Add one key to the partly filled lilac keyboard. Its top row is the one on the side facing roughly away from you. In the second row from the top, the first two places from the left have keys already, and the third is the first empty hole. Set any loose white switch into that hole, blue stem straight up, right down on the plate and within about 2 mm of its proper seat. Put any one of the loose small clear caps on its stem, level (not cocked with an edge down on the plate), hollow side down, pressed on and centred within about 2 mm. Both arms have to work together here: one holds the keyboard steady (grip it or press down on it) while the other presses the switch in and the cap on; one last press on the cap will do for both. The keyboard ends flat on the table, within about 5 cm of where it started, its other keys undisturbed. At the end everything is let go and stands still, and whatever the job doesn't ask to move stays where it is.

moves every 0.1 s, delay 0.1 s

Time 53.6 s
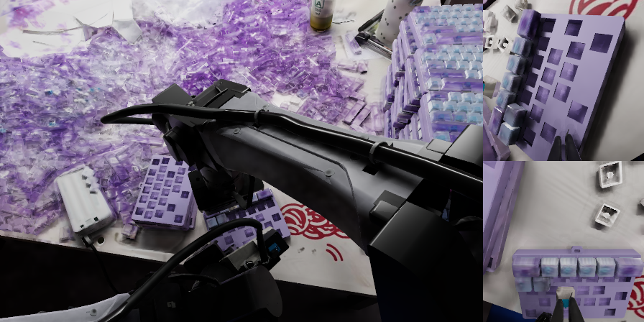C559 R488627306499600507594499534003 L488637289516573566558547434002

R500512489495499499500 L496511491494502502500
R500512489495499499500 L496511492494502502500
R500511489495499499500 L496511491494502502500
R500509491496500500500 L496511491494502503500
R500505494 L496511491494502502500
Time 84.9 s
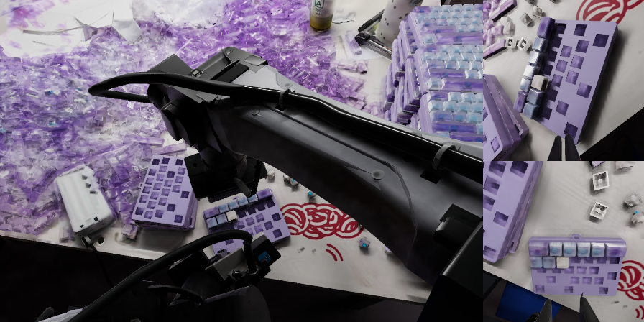C559 R488616306494599508594503534020 L485628285518572567558547434002

L510482505504498494500
L507485504504499495500
L504491502503499497500
L501496501
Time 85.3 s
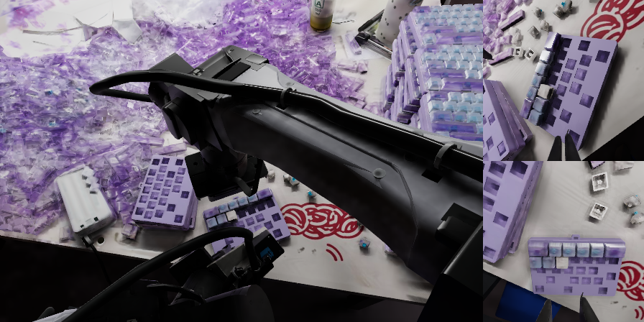C559 R488616306493599508594504534020 L488624286521569570561547436002

hold
hold
hold
hold
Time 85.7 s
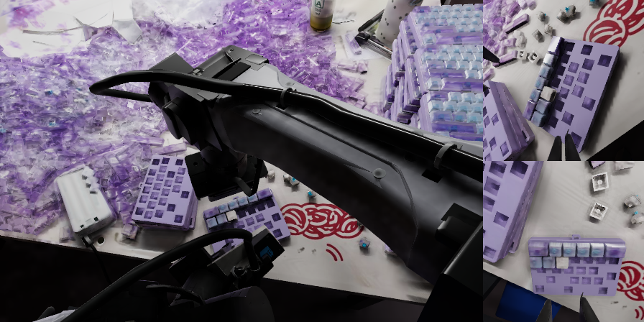C559 R488616306493599508594504534020 L488623286521568571562547437002

hold
hold
hold
hold
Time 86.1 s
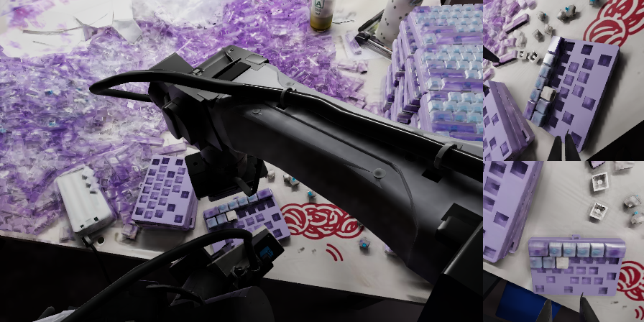C559 R488616306493599508594504534020 L488623286521568571562547437002

hold
hold
hold
hold
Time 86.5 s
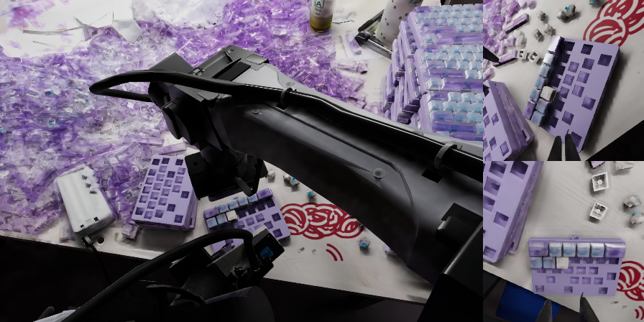C559 R488616306493599508594504534020 L488624286521568571561547437002

hold
hold
hold
hold
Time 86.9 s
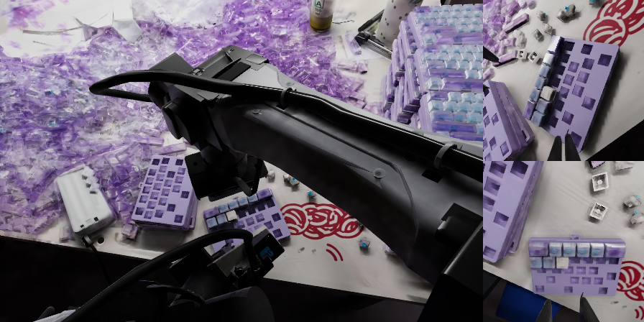C559 R488616306493599508594504534020 L488624286521568571561547437002

done
